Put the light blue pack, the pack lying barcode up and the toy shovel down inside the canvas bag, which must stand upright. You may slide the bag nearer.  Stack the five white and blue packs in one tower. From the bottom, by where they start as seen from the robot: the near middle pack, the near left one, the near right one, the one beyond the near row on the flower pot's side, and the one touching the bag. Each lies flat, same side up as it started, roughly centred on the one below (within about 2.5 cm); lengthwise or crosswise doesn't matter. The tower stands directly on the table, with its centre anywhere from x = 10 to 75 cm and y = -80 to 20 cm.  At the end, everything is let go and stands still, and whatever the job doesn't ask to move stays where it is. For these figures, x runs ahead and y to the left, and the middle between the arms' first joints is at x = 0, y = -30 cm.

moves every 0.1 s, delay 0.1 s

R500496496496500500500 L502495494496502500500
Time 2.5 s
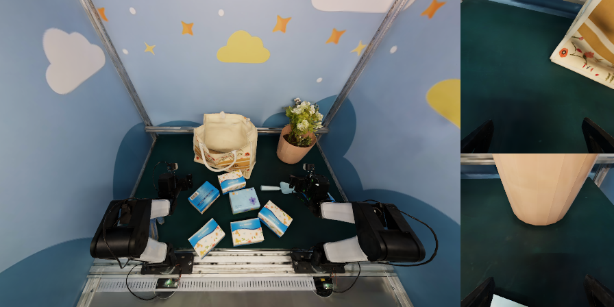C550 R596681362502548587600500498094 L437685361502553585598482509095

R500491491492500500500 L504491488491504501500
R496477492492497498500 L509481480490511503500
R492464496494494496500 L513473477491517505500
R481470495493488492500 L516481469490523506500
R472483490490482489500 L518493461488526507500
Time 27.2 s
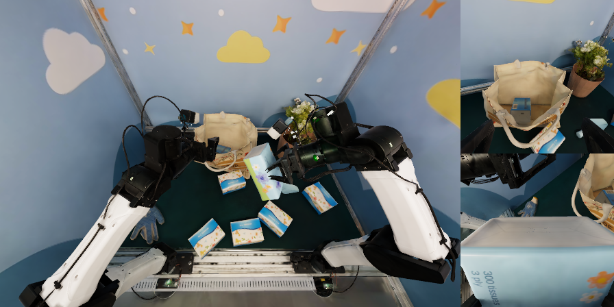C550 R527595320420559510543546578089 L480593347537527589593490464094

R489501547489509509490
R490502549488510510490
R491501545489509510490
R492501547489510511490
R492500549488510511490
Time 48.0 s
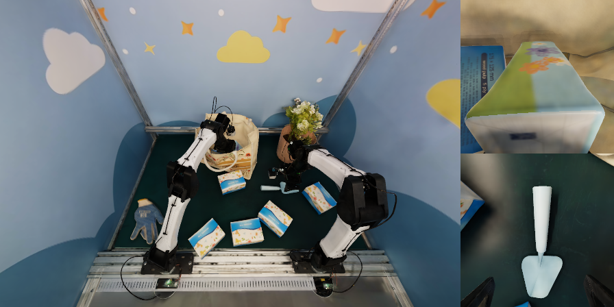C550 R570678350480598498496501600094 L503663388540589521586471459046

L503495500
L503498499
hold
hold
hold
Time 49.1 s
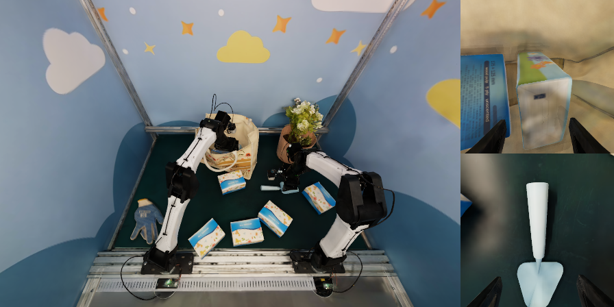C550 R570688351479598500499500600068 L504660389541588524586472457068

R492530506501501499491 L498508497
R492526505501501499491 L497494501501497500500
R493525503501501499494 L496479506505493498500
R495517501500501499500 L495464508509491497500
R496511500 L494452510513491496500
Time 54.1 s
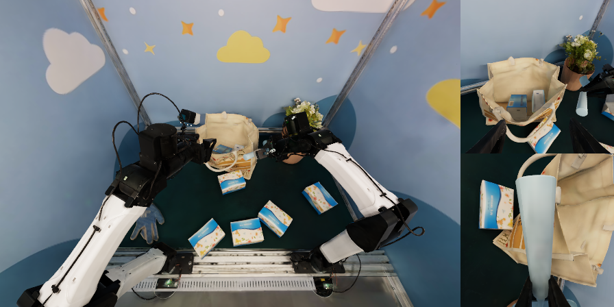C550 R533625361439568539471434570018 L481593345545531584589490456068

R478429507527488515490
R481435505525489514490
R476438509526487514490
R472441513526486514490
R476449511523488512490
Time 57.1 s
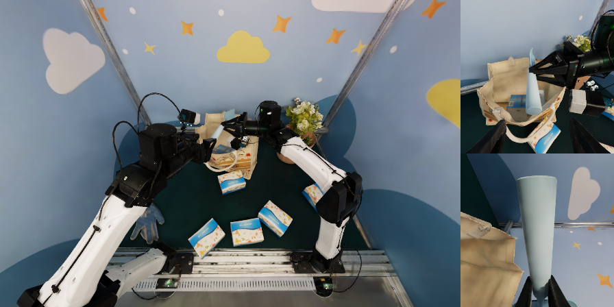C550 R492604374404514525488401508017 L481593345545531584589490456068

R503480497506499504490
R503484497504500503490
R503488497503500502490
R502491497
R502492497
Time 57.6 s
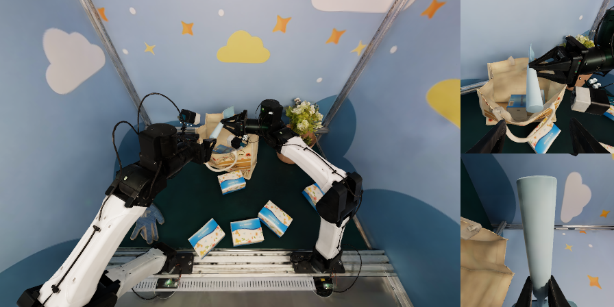C550 R492601373404510524490401504017 L481593345545531584589490456068

R502493497
R502494498
R502496498
hold
hold
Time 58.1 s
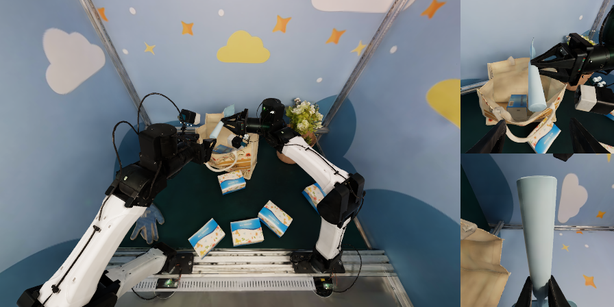C550 R493598372403509525491400502017 L481593345545531584589490456068

R500504501
R500504502
R499504502
R499504501
R499504501
R500504502
R500504502
R500504502
R499504501 L504502508501500499500
R499503501 L508504517
R499503501 L512506523
R500503502 L513507526
R500503502 L509502519503500499500
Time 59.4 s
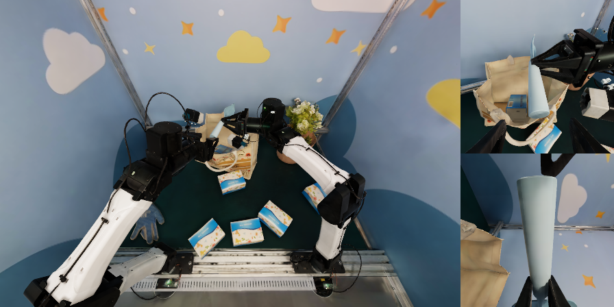C550 R493598372403509525491400503017 L484597351544534583589490456068

R500503502 L508497515504500498500
R499502501 L507495514504500498500
R499502501 L507496515504500498500
R499502501 L506497512503500499500
R500502501 L505495510503500498500
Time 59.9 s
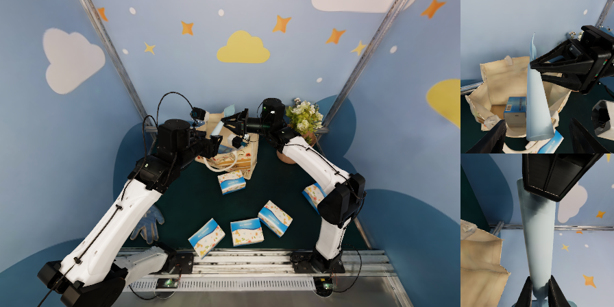C550 R493598372404509525491400503017 L486599355545534583589490456068

R500502501 L505494509504500498500
L505494510504500498500
L506495511503500499500
L506497511
L504496508
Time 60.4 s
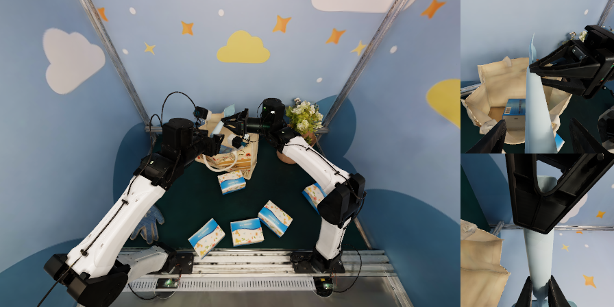C550 R493598372404509525491400503017 L488601358545534583589490456068

L502492505503499498500
L501488503504499498460
L501489503504499498460
L500489503504499498460
L500489503504499498471
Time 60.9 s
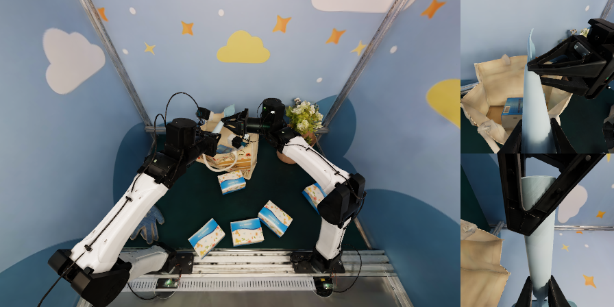C550 R493598372404509525491400503017 L488602358545534582589490456026

L499489503504499498475
L499489503504499498476
L499490503504499498476
L500490503503499498490
R499502500 L500491502503500499490
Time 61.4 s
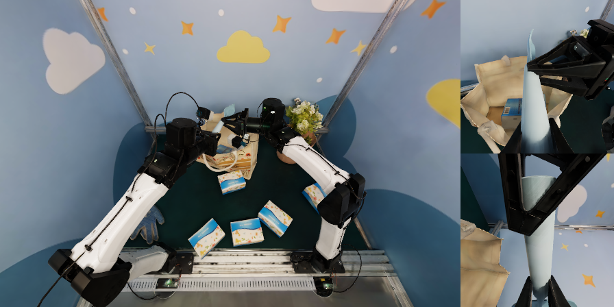C550 R493598373404509525492400503017 L488601358545534583589490456026

R499503500 L500492502503500499490
R499503499 L500492501
R500503500 L501492501
R500503500 L501492500
R500503499 L500492501
R499503499 L500493500
R499503499 L500493500
R499503499 L501493500
R500504499 L500493500
R500504500 L500494500
R500504500 L500494500
R499504499 L500494500
R499504499 L500495500
R499504499 L500495499
R500505500 L500495500
R500505500 L500495500
R500504500 L500495500
R499504499 L500495500
R499504499 L500496500
R499504499 L500496500
R500504500 L500496500
R500504500 L500496500
R500503500 L500496500
R499503499 L500496500
R499503499 L500496500
R500503500 L500496500
R500503500 L500497500
R500503500 L500497500
R499503500 L500497500
R500503500 L500497500
R500503500499500499540 L500497500
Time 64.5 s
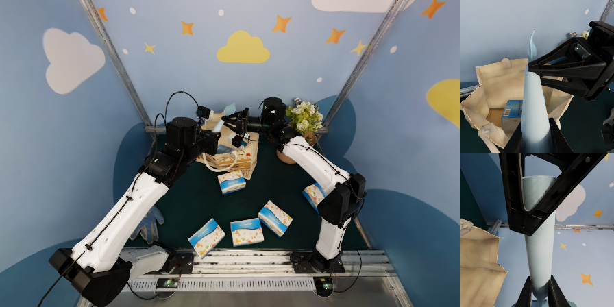C550 R493597373404508526492400502017 L488600359545533583589490456026

R500503500499500499540 L500497500
R500501500500500500525
R499497500 L500507498
R510495496 L500508498
R522495491501499501500 L500508498
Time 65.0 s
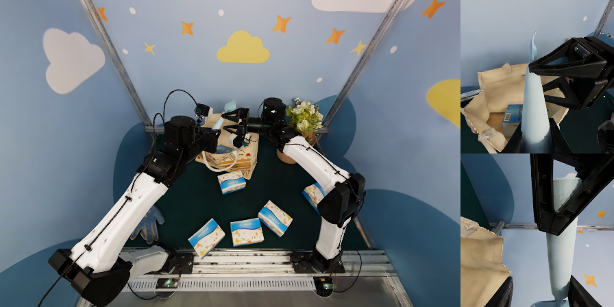C550 R494599373403509524491400503057 L488598359545529585589490456025

R536495488500501500500 L500508498
R544491486500502500500 L500506499
R539487489502503500500 L495505502499497501490
R535497490500508498500 L490513509493495504490
R528503489500512497500 L494529510484497509490
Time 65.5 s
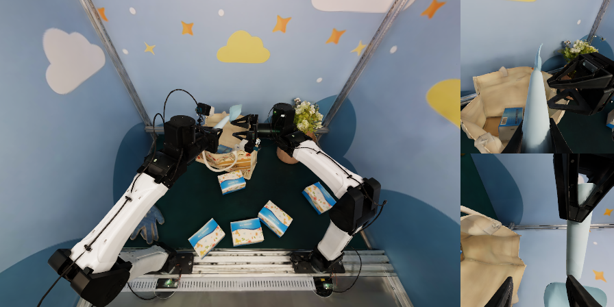C550 R506611369405519522484403517057 L488590360545522586589491456024

R524492487503513498500 L500545508477499512490
R523484489506515498493 L504568512469501515490
R517469496511513501493 L504578508469501516490
R513466500513510502500 L503574502472502514490
R512475499511511501500 L502572501471502514490
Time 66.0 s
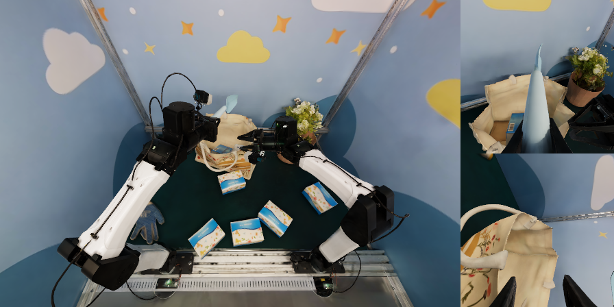C550 R511620364408529528479406527050 L488592365542530586591491459024

R514486495508513499500 L502568504470502515490
R517495491506515498500 L503572512468501516490
R514481496509513500500 L502574506470502515490
R516482498509514501500 L501579505468501516490
R517484500508515501500 L499577505468501516490
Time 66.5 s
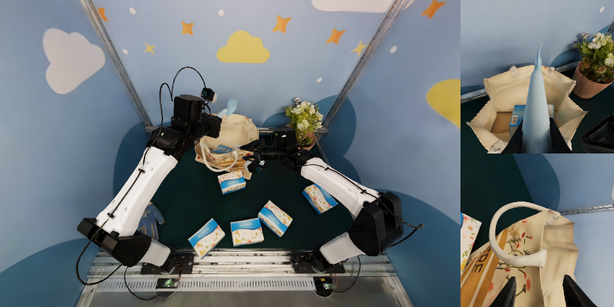C550 R515633358415541533472412538050 L489598373537544581592493461024

R519493497506516500494 L502575512469500515490
R513481503509514502494 L500573505471501514490
R514482504510514502500 L501579505470500515490
R515484505510515502500 L501578505470500515490
R517492503508516501500 L502578507471500514490
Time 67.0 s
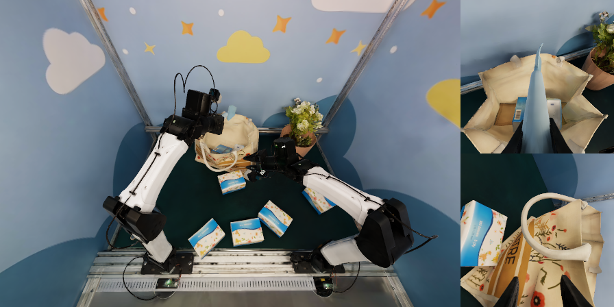C550 R520645353422550537469417547045 L490604382532554578593496464024

R512480508511513502500 L500575498472500513490
R512480511511513503500 L499579494471500513490
R513484512511514502500 L499577494471499513490
R511480512512513503500 L499568491474500512490
R510484514511513503500 L498573488472499512490
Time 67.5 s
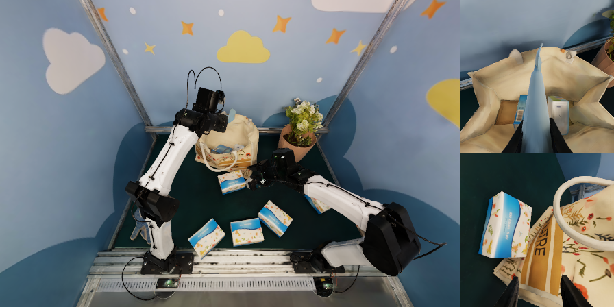C550 R525658349431560540468425557045 L492613390527563573594498467024

R510487518511515503500 L497577483471499512490
R512495518510516502500 L498577483471499512490
R508485519512513503500 L498573481472499511490
R504472522514511505500 L497568479473499510490
R502477527513511505500 L496569478473499511490
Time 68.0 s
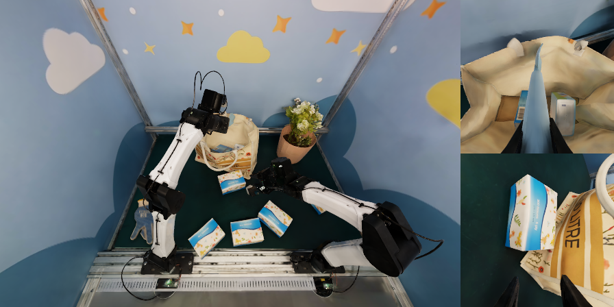C550 R529667347438566542469429563045 L492619392523568570595500469024

R504490528511513503500 L496570477472498511490
R505501527509514502500 L496573478471498512490
R504493525510512502500 L495571477472498511490
R501481526512510504500 L495569475473499511490
R497476529514509505500 L494568473473498511490
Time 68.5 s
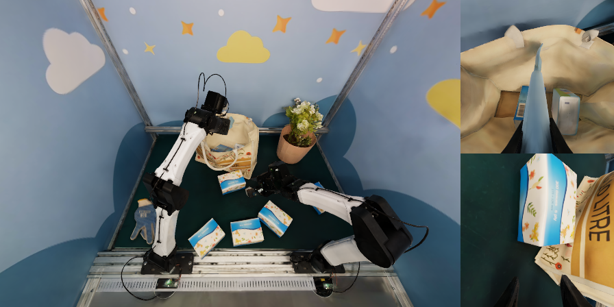C550 R532677348444571544470434569045 L492624393521572567595500470024

R496480529514508505500 L494570473472498512490
R496480527513507505500 L494569473472498511490
R496479526513507505500 L494569474472498512490
R495476527514507506500 L493566473473498511490
R495477527514507506500 L493564472473499511490
